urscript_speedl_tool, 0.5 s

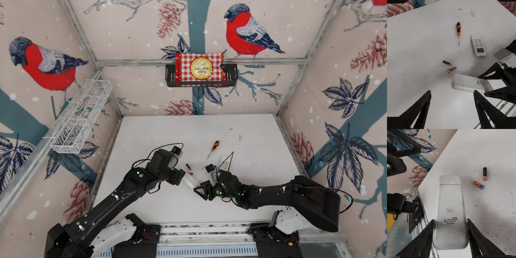R 23 796 296, -84 47 27, 53 60 60, 56. L -79 710 347, 40 76 51, 84 -8 -53, 75. Camera 875, 0 77 64, 100 0 0

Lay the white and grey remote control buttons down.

speedl(in_tool([-0.031, -0.016, 0.014, -0.12, -0.07, -0.25]), a=5) # right
rq_move(146) # right
speedl(in_tool([-0.031, -0.002, 0.004, 0.16, -0.24, -0.65]), a=5) # left
rq_move(47) # left
